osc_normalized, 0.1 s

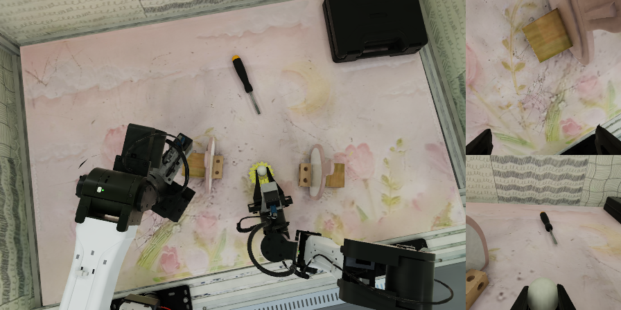R 269 -25 76, 99 1 -10, 2 -100 5, 24. L 271 193 177, 6 -6 -100, -67 -74 1, 89. Camera 216 59 832, 14 -3 -99, -19 -98 0

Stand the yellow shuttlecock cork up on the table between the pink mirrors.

[-0.002, 0.001, -0.018, 0.000, 0.000, 0.000, 0.54, 0.000, 0.000, 0.000, 0.000, 0.000, 0.000, -0.98]
